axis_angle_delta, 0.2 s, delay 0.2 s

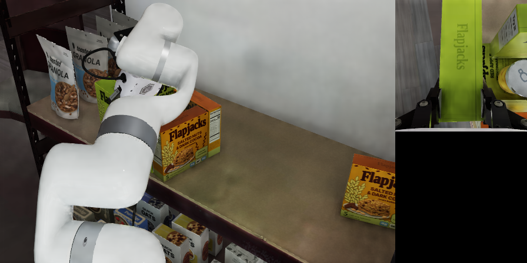R 413 349 205, 11 50 -86, 98 -21 0, 39. Camera -213 -326 744, 66 50 -56, 60 -80 0

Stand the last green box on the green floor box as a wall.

position: 2.5 0.0 -0.7; rotation: -0.50 0.87 0.01 0.3; gripper: 0.0
